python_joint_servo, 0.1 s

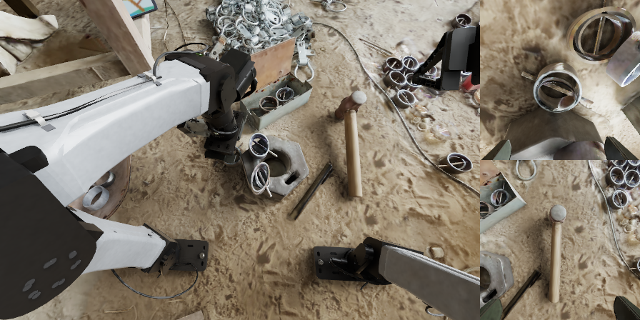R joints -12 77 98 -83 -6 -12, 280 -272 307, 49 1 -87, 2 -100 1, 92. L joints -29 93 69 -61 2 -106, 264 80 92, 6 -7 -100, 98 -21 7, 79. Camera 38 26 542, 38 6 -92, 5 -100 -4
right.servo_j([-0.218, 1.344, 1.707, -1.440, -0.113, -0.213])
right.gripper.move(0.092)
left.servo_j([-0.498, 1.623, 1.202, -1.062, 0.036, -1.854])
left.gripper.move(0.079)

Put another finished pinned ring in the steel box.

left.servo_j([-0.484, 1.610, 1.158, -1.028, 0.020, -1.890])
